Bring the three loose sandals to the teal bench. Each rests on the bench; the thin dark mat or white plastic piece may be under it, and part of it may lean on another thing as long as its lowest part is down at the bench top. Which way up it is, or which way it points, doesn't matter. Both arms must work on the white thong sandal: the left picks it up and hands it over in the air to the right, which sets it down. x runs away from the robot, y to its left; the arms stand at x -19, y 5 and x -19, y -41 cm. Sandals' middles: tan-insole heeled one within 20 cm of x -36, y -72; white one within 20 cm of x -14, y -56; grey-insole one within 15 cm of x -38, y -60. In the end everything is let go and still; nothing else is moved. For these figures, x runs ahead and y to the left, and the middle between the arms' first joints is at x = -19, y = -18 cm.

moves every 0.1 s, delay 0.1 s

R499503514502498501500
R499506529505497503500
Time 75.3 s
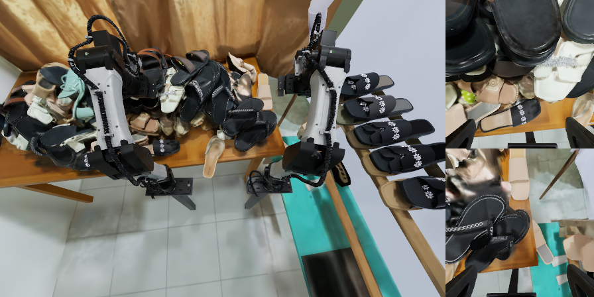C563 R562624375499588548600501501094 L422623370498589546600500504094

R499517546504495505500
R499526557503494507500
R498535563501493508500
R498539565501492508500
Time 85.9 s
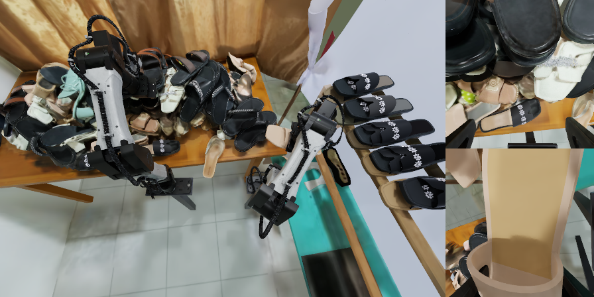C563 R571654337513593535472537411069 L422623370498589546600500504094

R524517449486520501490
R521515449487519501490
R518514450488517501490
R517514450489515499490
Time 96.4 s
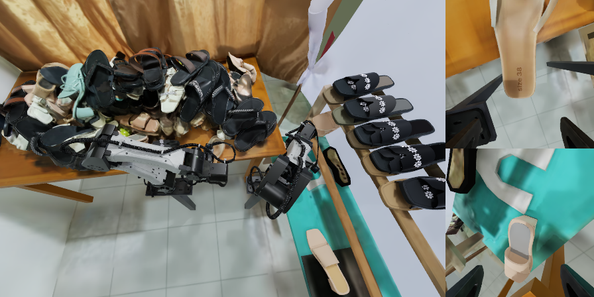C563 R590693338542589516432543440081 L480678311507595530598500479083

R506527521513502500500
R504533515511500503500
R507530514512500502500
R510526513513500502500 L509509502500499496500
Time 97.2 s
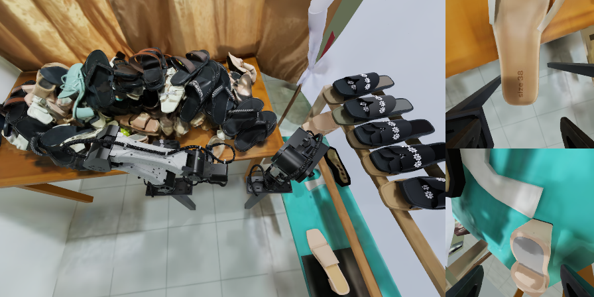C563 R596709342542587526427549453081 L480683312506595530598500481083

R508516504507499499500 L513521508500500495500
R503515506505498499500 L512518507500501495500
R500514506504498499500 L511517506500501495500
R498514507503498500500 L511514505500501496500
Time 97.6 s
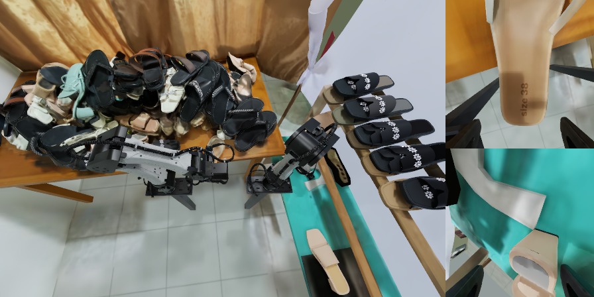C563 R599714342542586527426550456081 L480690315504595531599501484083

R496514507 L511513505500501496500
R493514506501498501500 L511511504500501496500
R493513507501498502500 L509510504500501496500
R493511506500499502500 L509508503500501496500
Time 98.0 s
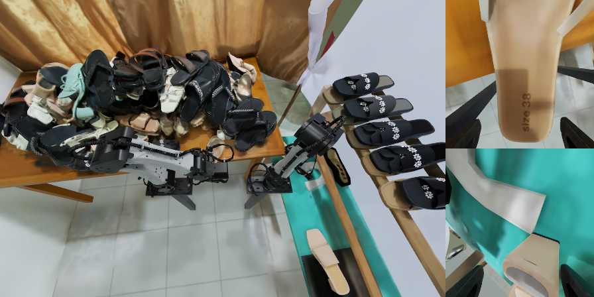C563 R599718343541587528426550455081 L479694316504595531599501484083

R496510505 L509507503500501497500
R499508506500500502500 L507507503
R502506508 L506507503500500498500
R502504506 L505505502
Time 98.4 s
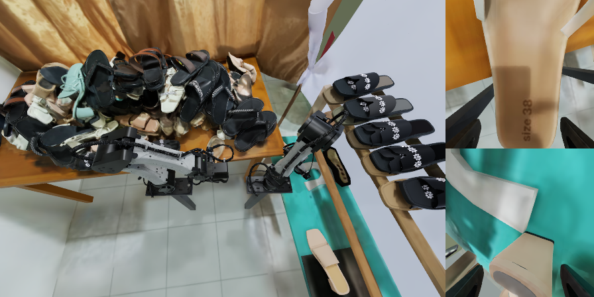C563 R598721344539588527425548454081 L479696317503595531599502484083

R499504503 L507503501
R497504500500500501460 L508501501500501497460
R497504500500500501460 L507501501500501497460
R497504500500500501460 L507501501500501497460
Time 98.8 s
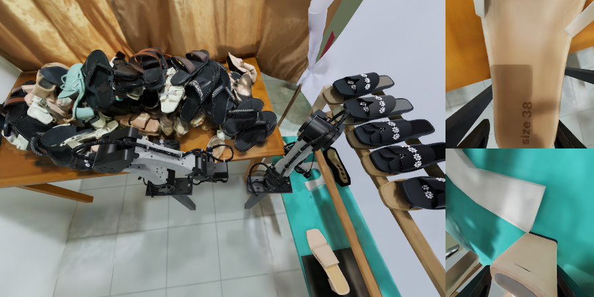C563 R599721345539588528425548455058 L479697317503595531599502484059

R497503500500499501460 L506501501500500497460
R497502500500499501460 L506501501500500497460
R497502500500499501460 L505501501500500498460
R499497497501500500490 L505498496
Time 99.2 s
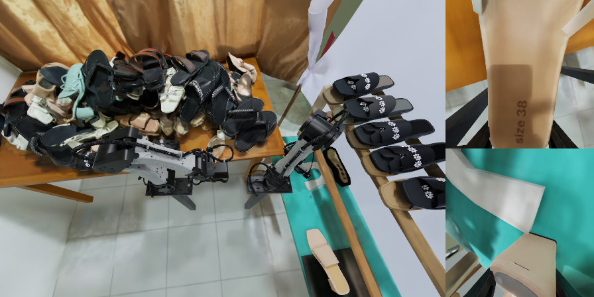C563 R599721345539588527425548455053 L479697317503595531599502484054

R500492495502501498490 L505494491
R502485491502501497490 L505490481
R502480488503502496490 L505486472
R504478488503502496490 L504476469
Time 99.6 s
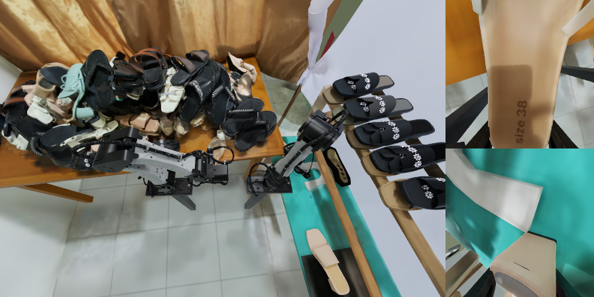C563 R598720345540587528425549455053 L480697314505595531598501482054

R504481489501502498490 L502467471500496499490
R501485489 L498454482501494500490
R499487488499500501490 L494445491501494501490
R499491490 L490455499501495502490
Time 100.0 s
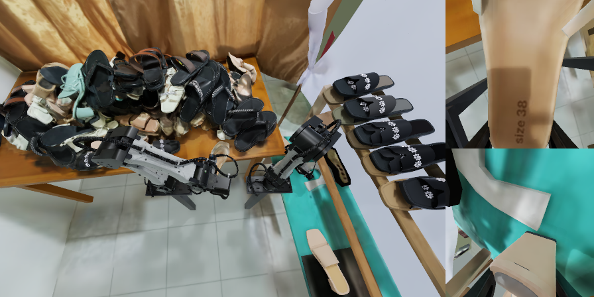C563 R600714342544585528426553458053 L484689305508595529598497480054

R499494494 L487469501502496503490
R498497497 L484485502502498505490
R498497500 L487489502502498504490
R500495501 L492488501
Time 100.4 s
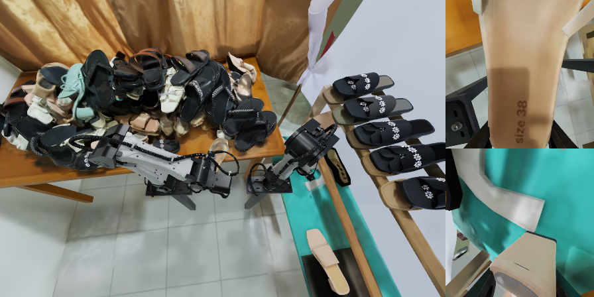C563 R600713340544586526425551457053 L483683305507595529599498483054

R501494502503499499490 L494488500
R501495502503499499490 L495489500
R500498501 L497491501
L496495502
